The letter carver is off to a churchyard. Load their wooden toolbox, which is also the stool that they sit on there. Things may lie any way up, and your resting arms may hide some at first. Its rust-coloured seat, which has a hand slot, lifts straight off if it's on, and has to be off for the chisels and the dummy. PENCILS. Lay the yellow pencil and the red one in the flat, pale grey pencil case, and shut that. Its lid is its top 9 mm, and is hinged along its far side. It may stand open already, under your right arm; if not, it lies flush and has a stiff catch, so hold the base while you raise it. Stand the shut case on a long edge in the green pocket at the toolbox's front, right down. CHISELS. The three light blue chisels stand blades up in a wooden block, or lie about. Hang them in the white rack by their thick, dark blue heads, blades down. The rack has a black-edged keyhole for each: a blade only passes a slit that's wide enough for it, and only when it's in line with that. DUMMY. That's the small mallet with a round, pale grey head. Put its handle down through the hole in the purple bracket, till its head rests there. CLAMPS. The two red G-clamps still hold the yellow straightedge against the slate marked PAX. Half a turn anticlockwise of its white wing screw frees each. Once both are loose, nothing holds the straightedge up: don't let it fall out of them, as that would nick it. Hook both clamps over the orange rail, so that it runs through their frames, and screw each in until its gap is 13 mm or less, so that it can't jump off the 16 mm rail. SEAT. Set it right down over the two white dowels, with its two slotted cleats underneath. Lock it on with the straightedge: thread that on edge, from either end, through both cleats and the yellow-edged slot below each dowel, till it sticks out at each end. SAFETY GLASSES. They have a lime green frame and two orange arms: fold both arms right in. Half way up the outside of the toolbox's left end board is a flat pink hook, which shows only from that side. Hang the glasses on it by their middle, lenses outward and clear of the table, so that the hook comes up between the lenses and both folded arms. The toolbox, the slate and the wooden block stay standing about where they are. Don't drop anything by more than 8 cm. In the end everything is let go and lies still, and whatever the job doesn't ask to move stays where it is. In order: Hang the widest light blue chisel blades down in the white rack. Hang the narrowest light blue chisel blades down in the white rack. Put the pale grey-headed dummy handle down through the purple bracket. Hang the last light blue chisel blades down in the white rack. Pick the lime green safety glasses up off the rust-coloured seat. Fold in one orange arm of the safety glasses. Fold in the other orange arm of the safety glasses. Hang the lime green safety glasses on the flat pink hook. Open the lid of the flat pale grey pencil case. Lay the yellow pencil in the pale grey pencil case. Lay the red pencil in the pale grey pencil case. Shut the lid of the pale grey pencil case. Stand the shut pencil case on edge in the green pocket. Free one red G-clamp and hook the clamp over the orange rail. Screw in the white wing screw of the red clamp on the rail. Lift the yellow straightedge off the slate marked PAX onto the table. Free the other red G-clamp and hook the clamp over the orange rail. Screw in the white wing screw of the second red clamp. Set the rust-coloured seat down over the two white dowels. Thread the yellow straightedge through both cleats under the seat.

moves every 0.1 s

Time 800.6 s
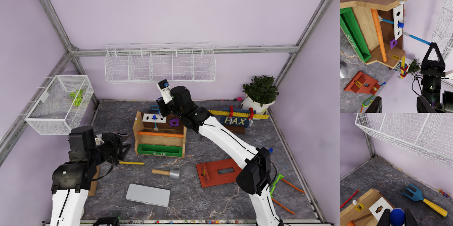C550 R491645394445536576581502558016 L458642336553551568507417556039

R500509499499498496490
R499502500
R499502500
R499502500
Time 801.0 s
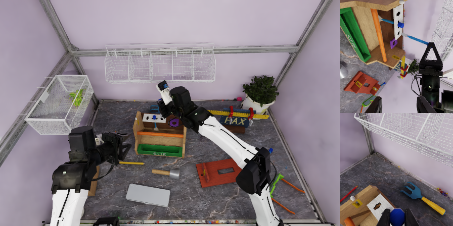C550 R491646394445537575581499559016 L458642336553551568507417556039

R498502500
R498502500
R499502500
R499502500
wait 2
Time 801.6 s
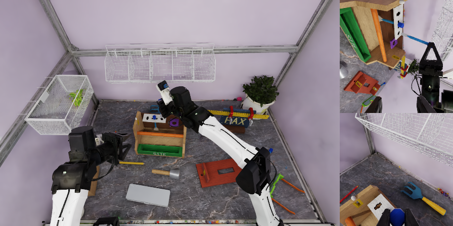C550 R491646394445537575580500560016 L458642336553551568507417556039

hold
hold
hold
hold
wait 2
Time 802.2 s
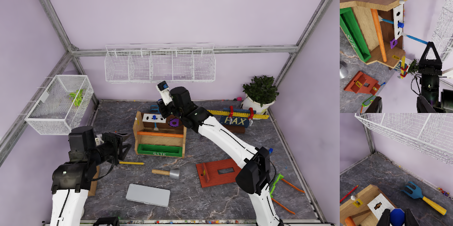C550 R491647394445537575580500560016 L458642336553551568507417556039

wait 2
R501501500
R501504501499501499490
R501508501
R501510501
R501511501
R501512501
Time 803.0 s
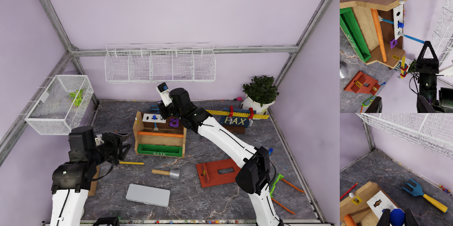C550 R491650394445539574580500559016 L458642336553551568507417556039

R500509501
R501507501
hold
R500496500
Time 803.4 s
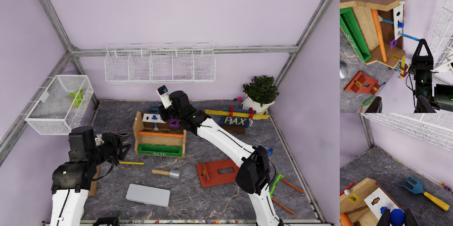C550 R491654394446540574581500559016 L458642336553551568507417556039

R501493499502500502490
R501493499502500502490
R501492499502500502490
R501490499503500502490
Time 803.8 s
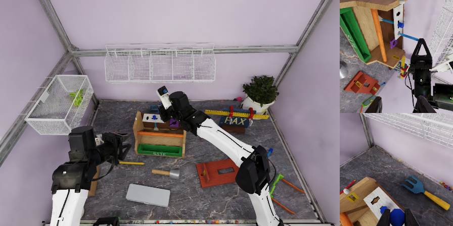C550 R491655394446541574581500559016 L458642336553551568507417556039

R501489499503500502490
R501489499503500502490
R501487499
R501486498
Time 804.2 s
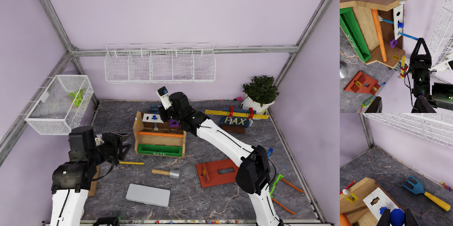C550 R491655394446540574581500559016 L458642336553551568507417556039

R501488498
R501490499
R500495500
hold
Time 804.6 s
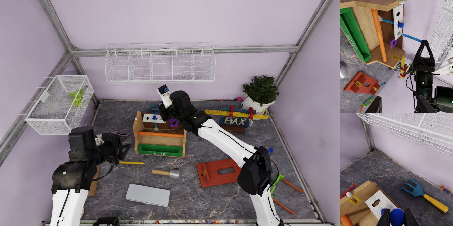C550 R491652394445538575581500559016 L458642336553551568507417556039

R499502501
R499502501
R499502501
R499502501
R499502500
R499502500
R499502500
R499502500
R499502500
R499502500
hold
R499513500
R499525501
R499537501
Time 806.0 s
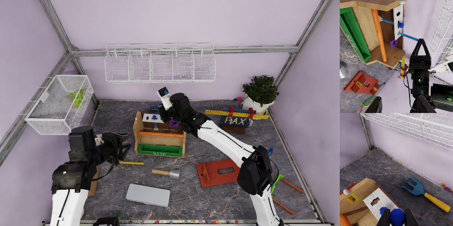C550 R491657394445538575581500559017 L458642336553551568507417556039

R500537501
R500529500
R499522501
R499518501
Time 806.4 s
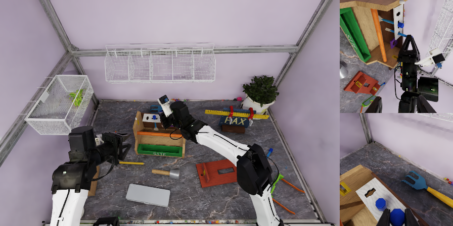C550 R491667394445538575581500559017 L458642336553551568507417556039

R499516501
R500518500
R500519500
R500519500
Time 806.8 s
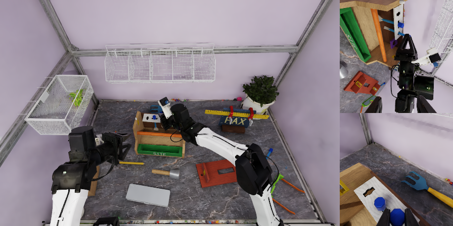C550 R491669394445536575581500559017 L458642336553551568507417556039

R499520500
R500522500
R500523500497500498490
R500523501497500498490
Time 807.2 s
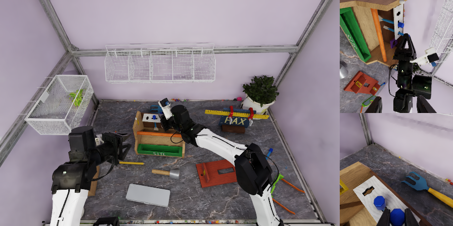C550 R491670394445535576581500559017 L458642336553551568507417556039

R499521500497500498490
R499521500497500498490
R500521500497500498490
R500521501497500498490
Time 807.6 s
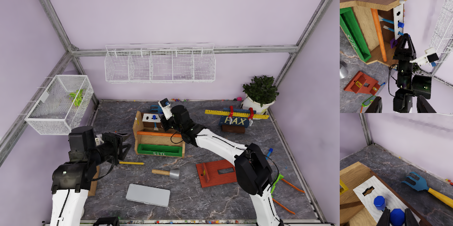C550 R491670394445534576581500559017 L458642336553551568507417556039

R500521500496500497490
R500520500496500497490
R500518500497500497490
R500512499497500498490
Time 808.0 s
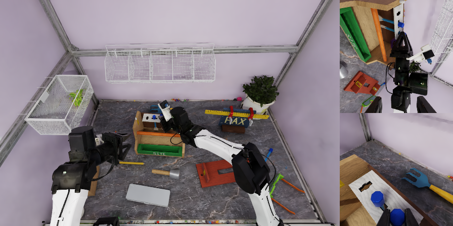C550 R491675394445537575581500559016 L458642336553551568507417556039

R501504499
R501498499
R501497499
R501497499
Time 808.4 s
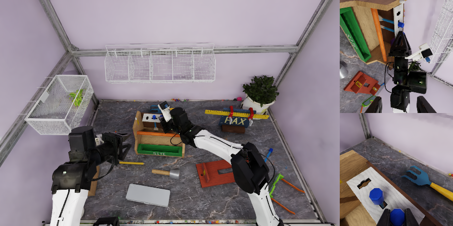C550 R491677394446538575581500559016 L458642336553551568507417556039

R500496499
R500495500
R500494500
R500494500
R500494500
R500494500
R500494500
R500495500
R500494500
R500495500
R500495500
R500495500
R500495500
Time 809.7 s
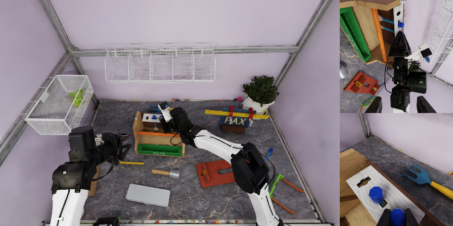C550 R491677394446539574581500559017 L458642336553551568507417556039

R500495500501500501515 L509509498502514507526
R500495500501500501515 L517517496504527514526
R507480493501500501513 L525524494506539520514
R514467486 L529526490507545523500
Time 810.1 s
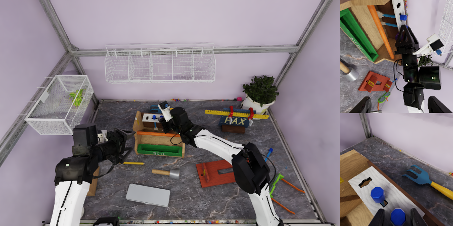C550 R492674393445539574581500559030 L461646337559556558529418549065

R531458480497505501500 L531528487507549524500
R545461478493509500500 L531527483508550524500
R557474480487514498500 L529525482509551523500
R564488483483518496500 L528527482508551523500
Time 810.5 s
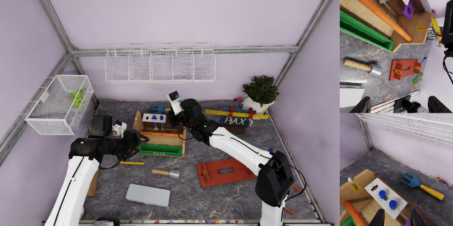C550 R503652386447536577584506554030 L469654338566568532565427521065

R569503485480520494500 L525529482507550523500
R572511484478521493500 L523530482507549524500
R575519486477522493500 L520530482507548525500
R578522487477523494500 L517530483506548525500
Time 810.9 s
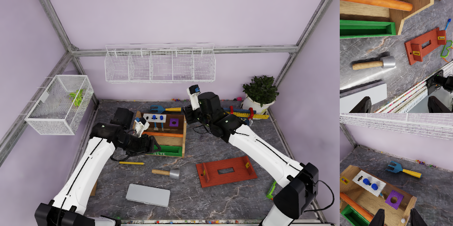C550 R524646380462549579592513536030 L478661337559581508580444479065

R579528490477523494500 L515531484506548526500
R578533492478523494500 L513532484505547526500
R577539494478522494500 L512532484505547527500
R575543494479522494500 L511531484505547527500
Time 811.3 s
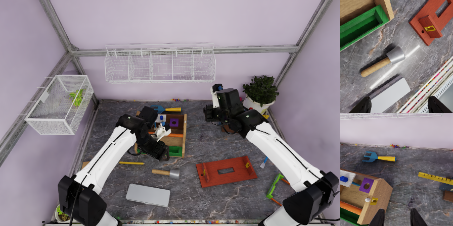C550 R548648377480562576598516512030 L487669336538592493571466438065

R574546493479521494500 L510531486505546527500
R573547492479521495500 L508530487504546528500
R572547490479520495500 L507530488504546528500
R571547488480520495500 L506529489504546529500
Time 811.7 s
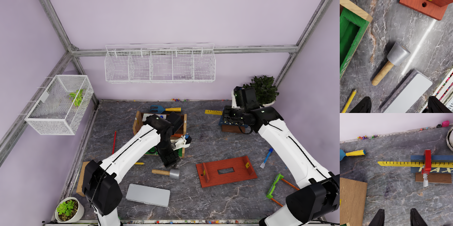C550 R571655375497574567598515487030 L497677335511599490541487410065

R568550482479519496500 L505528489504546529500
R566552477479518497500 L505527491504546529500
R562554471479518498500 L503534493504542528500
R559553467480517499500 L501542494504539526500
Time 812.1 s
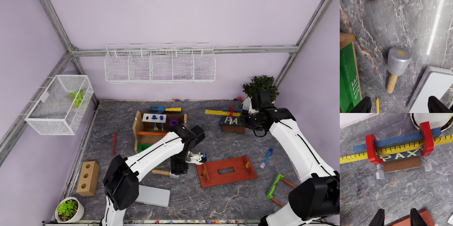C550 R592666369511584553593511465030 L505686333486599500499500400065

R554553462481516500500 L495540496501527520500
R551553459482515501500 L490536497500516514500
R548553456483515501500 L488523498498507509500
R546553455483515502500 L487513497498503507500
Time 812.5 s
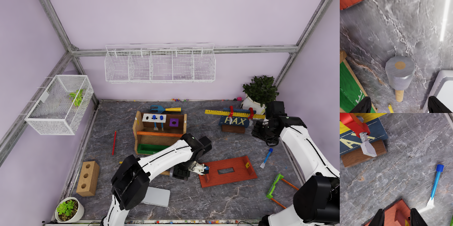C550 R609679357517591537585506447030 L508694333477597507481503402065

R545552456484514502500 L488508496497502506500
R545552457484514502500 L487508494496502507500
R538559467487511501500 L486508492495501507500
R531565477489507501500 L486508491495501507500
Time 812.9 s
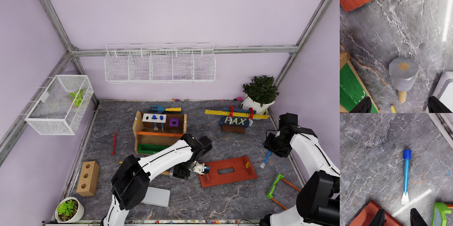C550 R622691345520595524574502433030 L508695333477597509480504402065

R516553488491502500500 L487507491495501507500
R507539494493499500500 L489505493496500506500
R502523496495498500500 L493502496497500503500
R500518494495498500500 L496500498
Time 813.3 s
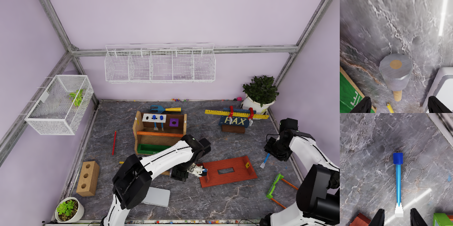C550 R625698345520595523572501431030 L505697332472596505480499402065

R498519491494498500500 L498499499
R498519489493498501500
R498518490493498501500
R499513493494499500500
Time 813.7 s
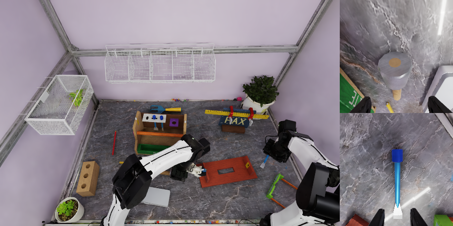C550 R625701343519596520573499432030 L504697332471596505480499402065

R500507495496499500500
R500502496
R500500497
R500500497
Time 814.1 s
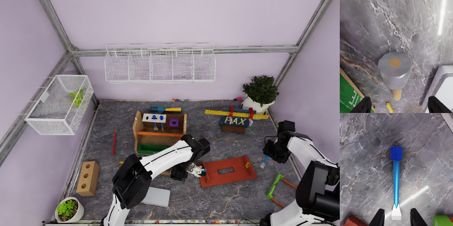C550 R625702343519597518574498432030 L504697332471596505480499402065

R500500498
hold
hold
hold
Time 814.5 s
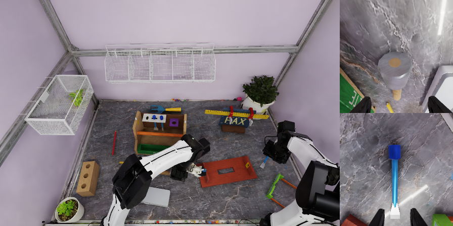C550 R625702342519597517574497432030 L504697332471596505480499402065

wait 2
R502510503 L499508503
R502520505 L498516505501499499500
R502520506 L498516505
R502521507 L500516507502498498500
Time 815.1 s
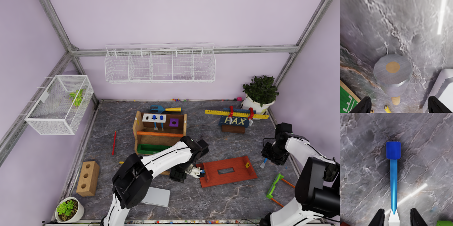C550 R625708342518597514574496433030 L503700332471596504480498402065

R503516510503501499500 L502514508502499497500
R503515511504501499500 L502515507
R503514510503501499500 L501514506
R503509508503501499500 L502513505
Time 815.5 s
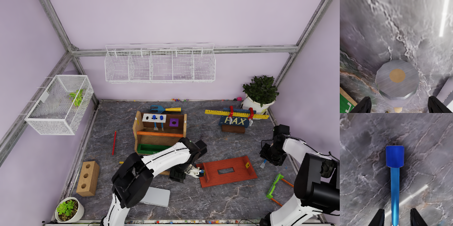C550 R626712343519597515574496433030 L503704333472596505481500402065

R502504507503501499500 L502513504
R502501505503501500500 L502513503
R501500504 L502514503
R501500503 L501515503
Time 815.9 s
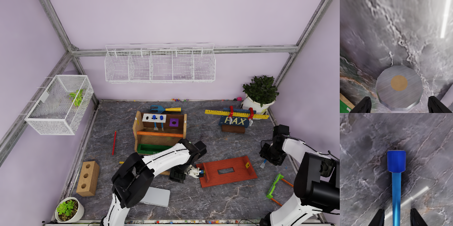C550 R626713344519597516574497433030 L503706333474596506481501402065

R500501503 L501514503
R500501502 L500512502
L500509502
L500507502
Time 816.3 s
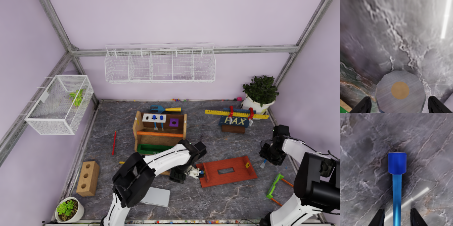C550 R626713345520597517574497432030 L503707333474596506481501402065

L500507502
L499507501
L500506501
L500503501
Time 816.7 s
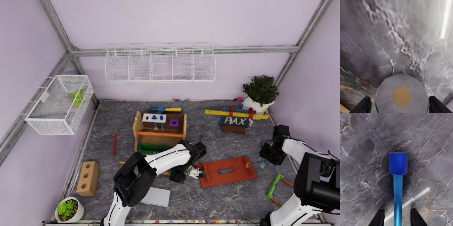C550 R626713345519597518573498432030 L503709334473596505481500402065

hold
hold
R500500499500500500470 L500500500500499500460
R500500500500500500470 L500500500500499500460
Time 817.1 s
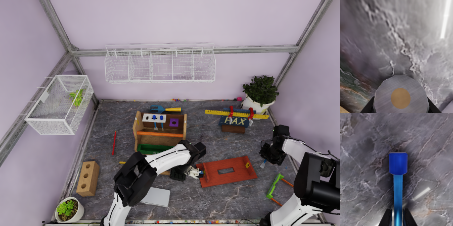C550 R626713345519597518573498432011 L503709334473596505481500402046

R500500500500500500488 L500500500500499500478
R500499500500500500493 L500500500500500500480
R500499500500500500493 L500500500500500500480
R500499500500500500493 L500500500500500500480
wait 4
R498478500 L499486500
R496456500500499500493 L498472500
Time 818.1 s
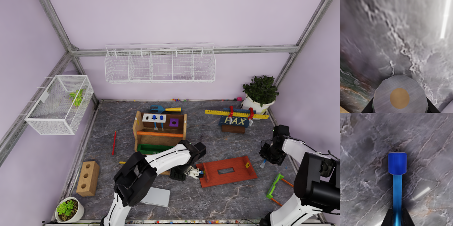C550 R626712344518597516573497432008 L503709333473596505481499402045

R483440502503496502493 L497458500501499500490
R470430506508493504493 L498446501
R454436503511490507493 L500435506507495493490
R443446500511487509493 L501426511511490487490
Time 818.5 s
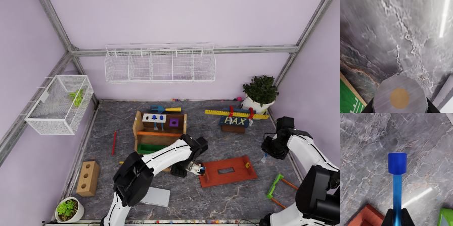C550 R618695345515596524577504437008 L504699335474596506483501401045

R438454500514484508493 L503418518517484480490
R438456502519482507493 L506414525522480475490
R437458503526479504493 L505416529525475472490
R437460504531477502493 L504420532526472469490
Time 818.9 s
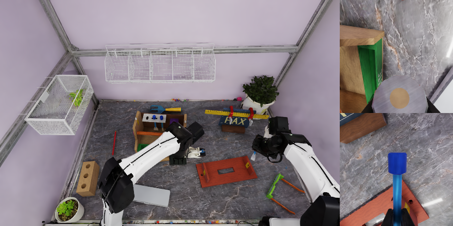C550 R600684345503590542587518455008 L503678342491598519504520402045

R438460508537475499493 L501426536527469467490
R439457514541473498493 L499428540529467465490
R440455517544473497493 L497429541529466464490
R440451519546472496493 L495432542529465465490
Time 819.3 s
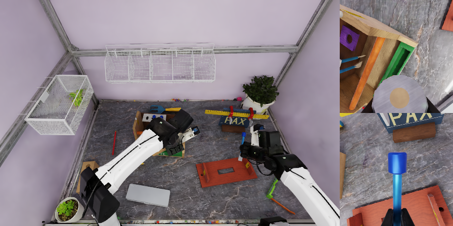C550 R581678345489573568596526487008 L500662351508592539541532415045

R437450520546472495493 L494432544530464465490
R435447521545471494493 L493431546531463464490
R432450522540471491493 L494431551533464463490
R432453522536472488493 L495430556535464461490
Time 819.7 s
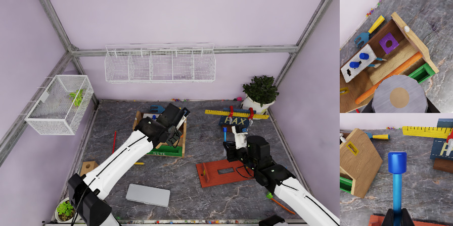C550 R562671349468550581595518526008 L496653362513580559574531441045

R445462519529478489493 L502437566537468460490
R460466517524484491493 L508444573538471459490
R478462515520492496493 L514453575538476461490
R487461513518496499493 L519462577537480463490
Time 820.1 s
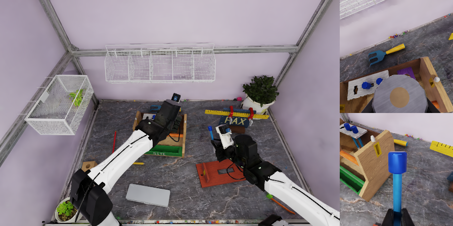C550 R551671353460544580590505543008 L497651379515560579594517469045

R491464510515498501493 L516476558530486472490
R493469508512499502493 L511482538525491478490
R493471507511499502493 L506474521521494484490
R493471507510499502493 L504464514520495486490
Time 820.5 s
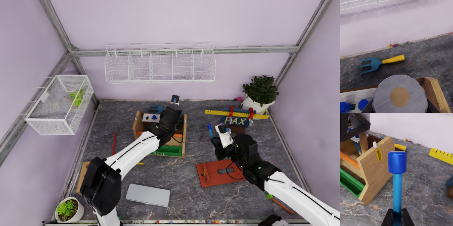C550 R550668354459541582590502544008 L500661387515552584597509477045

R495474506509499503493 L503457514519496487490
R497481505507499502493 L503456513518496488490
R499491502504500501493 L503456512517497489490
R500496500 L503456511517497489490
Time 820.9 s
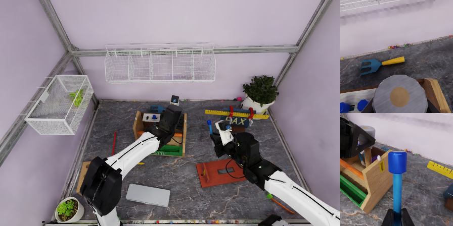C550 R549663356458535584589500545008 L500661388515550585597508478045

L503456511516497489490
L503456511516497490490
L503457510516497490490
L504457510516497490490
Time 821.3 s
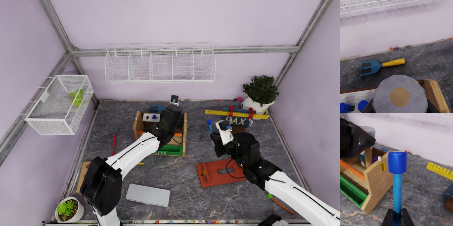C550 R549662356458534584590500544008 L500660388515548587598506480045

L504459509515498491490
L503464508513499492490
R500502499 L503469506510500494490
R500502499 L503474503508500495490
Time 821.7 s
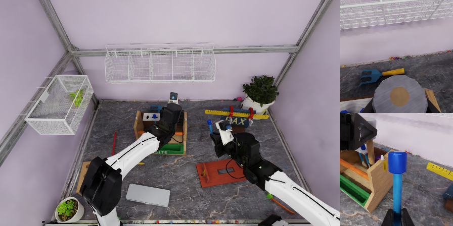C550 R549662356458534584590500545008 L500654390515539591598503482045

R500502499 L502481501505501497490
R500502500 L502492499
R500502500 L502502498
R501502500 L502508498497502502490
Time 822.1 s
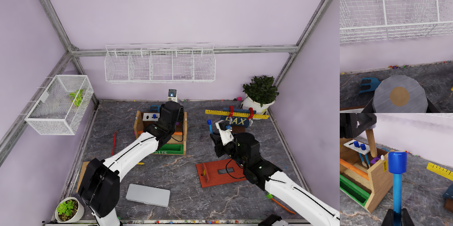C550 R549662356458534584590500545008 L500648391516533593599500483045

R500502500 L501509498496501502490
R500502500 L501509498496501502490
R500502500 L502508498497501502490
R500502500 L501507499
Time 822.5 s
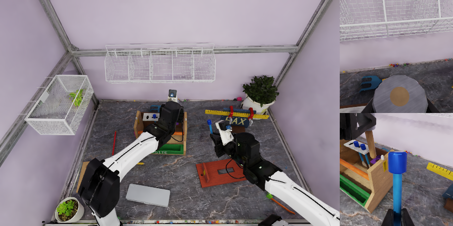C550 R549662356458534584590500545008 L500649391516535592599501483045

R500502500 L501505500
L501504500
L501504500
L501503500
L501503501
L501505503
L502507505501498500490
L503508506
